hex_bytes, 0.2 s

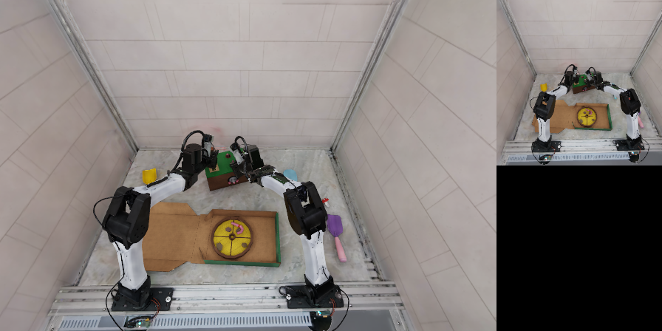R -60 758 648, -56 52 64, -75 -1 -66, 33. L -153 700 674, 33 31 89, -93 -4 36, 30. Camera 893, 1 77 64, 100 -1 0

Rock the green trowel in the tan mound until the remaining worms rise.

8028037FC800800800A147FB802800800800800AD4
